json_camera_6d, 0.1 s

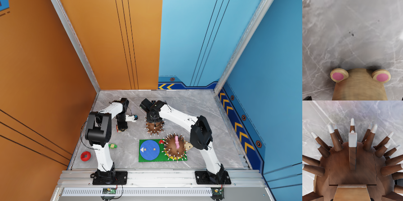R 20 136 889, -1 34 94, 100 -4 2, 31. L -223 189 948, -15 64 75, 27 76 -60, 91. Camera 884, -1 -65 -76
{"right": {"position": [0.020, 0.136, 0.889], "rotation": [-0.048, -0.939, 0.340, 0.999, -0.043, 0.024], "gripper": 0.031}, "left": {"position": [-0.223, 0.189, 0.948], "rotation": [0.952, -0.111, 0.285, 0.267, 0.757, -0.597], "gripper": 0.091}}

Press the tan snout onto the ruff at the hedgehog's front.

{"right": {"position": [0.020, 0.136, 0.889], "rotation": [-0.048, -0.939, 0.340, 0.999, -0.043, 0.024], "gripper": 0.000}, "left": {"position": [-0.229, 0.204, 0.956], "rotation": [0.946, -0.102, 0.309, 0.282, 0.732, -0.620], "gripper": 0.091}}
